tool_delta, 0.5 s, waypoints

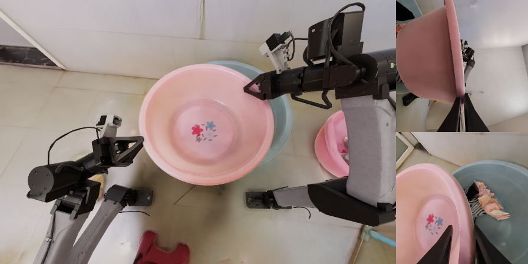R 162 347 285, -57 70 43, 79 35 50, 36. L -154 338 108, 90 -21 38, -18 -98 -12, 7. Camera 728, -1 93 37, 100 1 0

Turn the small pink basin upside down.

R501501501500500500483 L500499500500499500493
